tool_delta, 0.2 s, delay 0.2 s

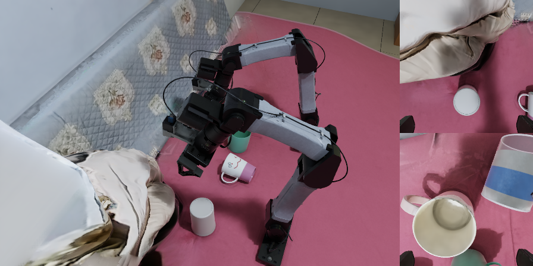R 52 890 974, -23 97 3, 55 10 83, 91. L -24 690 556, -43 89 17, 38 0 93, 92. Camera 1047, 0 73 69, 100 0 0

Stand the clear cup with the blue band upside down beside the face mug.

R538541510491493522501 L500500500
